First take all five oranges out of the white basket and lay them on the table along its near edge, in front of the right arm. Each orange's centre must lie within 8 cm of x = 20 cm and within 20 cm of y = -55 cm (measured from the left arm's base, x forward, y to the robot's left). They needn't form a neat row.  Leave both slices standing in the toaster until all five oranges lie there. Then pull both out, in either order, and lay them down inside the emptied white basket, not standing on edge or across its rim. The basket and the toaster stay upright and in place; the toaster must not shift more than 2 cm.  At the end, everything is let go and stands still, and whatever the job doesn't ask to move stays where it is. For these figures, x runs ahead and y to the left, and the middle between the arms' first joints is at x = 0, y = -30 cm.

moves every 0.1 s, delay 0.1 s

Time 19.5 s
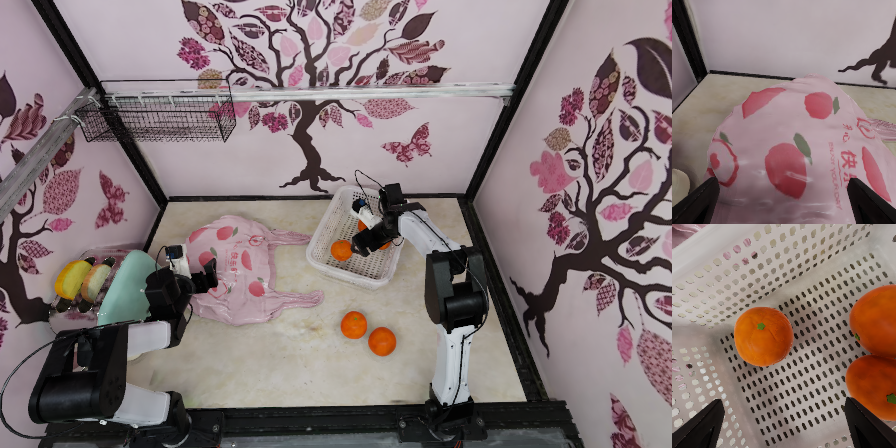C550 R521700398454585527571516569089 L403694378498535594600493504094

R486490502504494505500
R487491501503495505500
R487491500503495505500
R487491500502495505500
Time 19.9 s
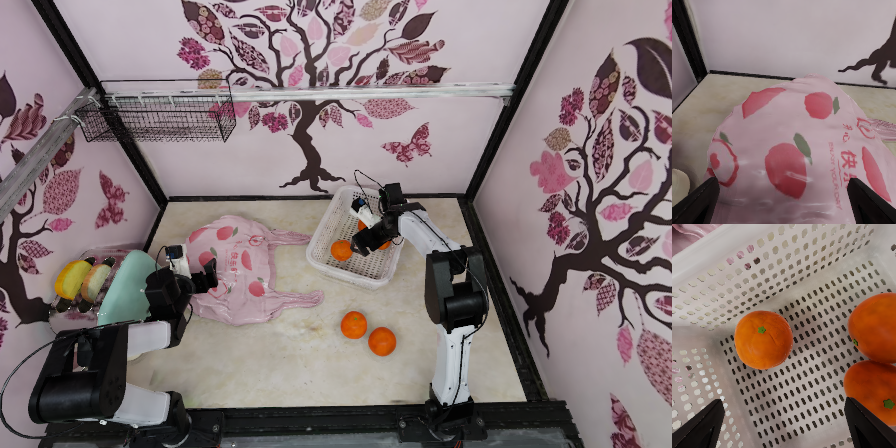C550 R521700399454584528570515570089 L403694378498535594600493504094

R487492499502495505500
R487492499502495505500
R488492499502495505500
R488492499502495504500
R488492499502495504500
R488492499502495504500
R488492499502495504500
R488492499502495504500
R489492500502496504500
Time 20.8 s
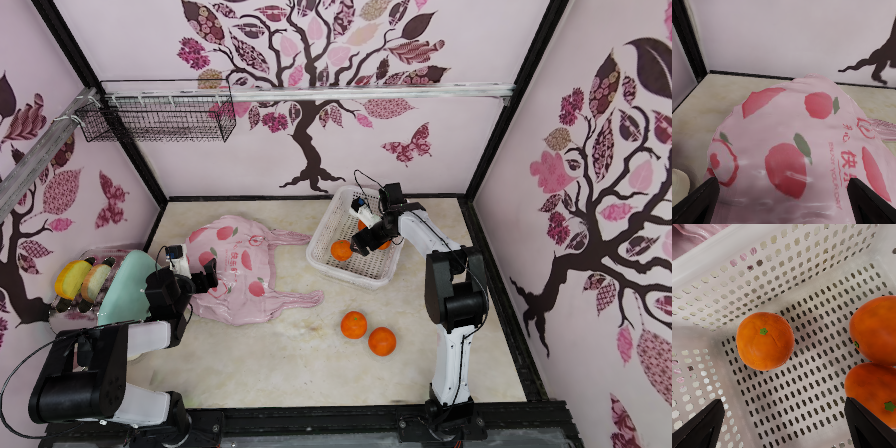C550 R520699398452583528569516571089 L403694378498535594600493504094

R491493500502497503500
R494496500501498502500
R497497500
R498497501
